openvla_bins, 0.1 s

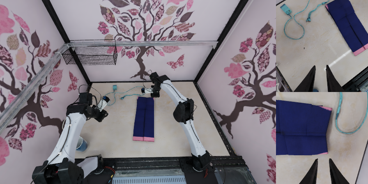R 128 33 907, -14 47 87, 2 -88 48, 29. L -223 148 694, 28 25 93, 83 42 -37, 29. Camera 799, -1 -64 -77

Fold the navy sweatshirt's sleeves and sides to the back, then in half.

127 127 127 129 128 129 77 128 128 128 128 128 128 77
